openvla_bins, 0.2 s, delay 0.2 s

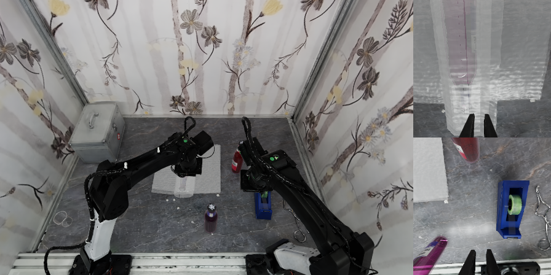R 160 173 760, 0 43 90, 100 5 -3, 14. L -69 145 877, -2 47 88, 100 5 -1, 12. Camera 883, 1 -63 -77

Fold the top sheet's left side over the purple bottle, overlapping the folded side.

128 128 128 128 128 128 38 126 125 131 128 128 128 31
